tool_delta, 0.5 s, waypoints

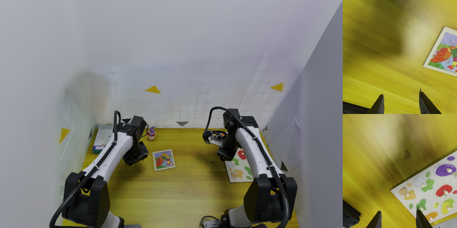R 247 739 354, 0 100 2, 53 -2 85, 38. L -140 771 339, 1 100 1, 85 -2 52, 39. Camera 903, 1 78 62, 100 -2 0

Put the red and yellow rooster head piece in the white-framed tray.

done
